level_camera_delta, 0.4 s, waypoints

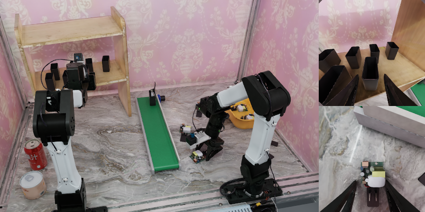R 179 835 842, -29 94 -20, -52 2 85, 63. L -310 598 1053, -10 19 98, 100 0 10, 56. Camera 852, 0 58 81, 100 0 0

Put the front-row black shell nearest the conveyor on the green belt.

R496500503502500500501 L500500500500500500501
